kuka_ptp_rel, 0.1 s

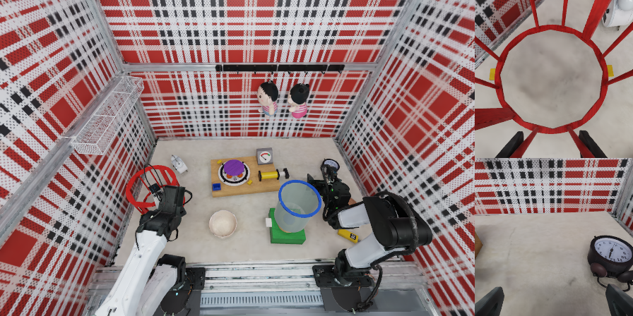R joints 1 90 16 62 3 1, 381 -305 108, 98 -3 -22, -4 -100 0, 94. L joints -9 42 38 -52 -27 -38, 207 348 146, 55 37 -75, 59 -81 3, 51. Camera -140 91 837, 66 -2 -75, -2 -100 1

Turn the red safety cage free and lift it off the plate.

L: PTP_REL {A1 0.43, A2 -0.59, A3 -0.69, A4 0.03, A5 -0.15, A6 -0.21}
L: GRIP(39.2)
